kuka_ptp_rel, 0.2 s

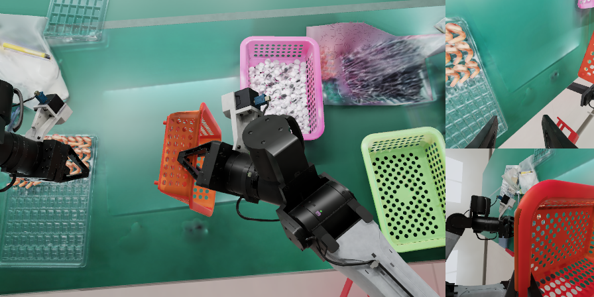R joints 40 87 77 -22 -22 58, 311 25 286, 37 79 -48, 9 -55 -83, 8. L joints 4 105 82 -69 34 15, 338 239 125, 1 -55 -83, -18 -82 54, 50. Camera 52 -31 1037, 34 1 -94, 2 -100 0

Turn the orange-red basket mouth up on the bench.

R: PTP_REL {A1 4.18, A2 6.14, A3 10.19, A4 -18.84, A5 11.28, A6 -7.35}
R: GRIP(2.1)
L: PTP_REL {A1 -0.13, A2 0.06, A3 0.23, A4 -0.16, A5 -0.28, A6 -0.14}
L: GRIP(50.0)
